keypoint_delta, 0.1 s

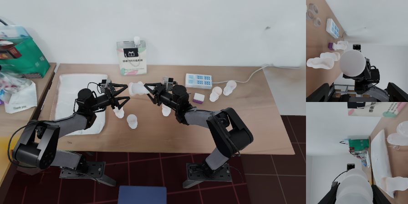R -32 699 486, -83 7 55, 5 100 -6, 50. L -134 689 457, 90 3 44, 2 -100 3, 92. Camera 914, -1 86 51, 100 1 0

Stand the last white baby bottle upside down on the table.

R499494500503493498498484502 L497496501499490497501499502
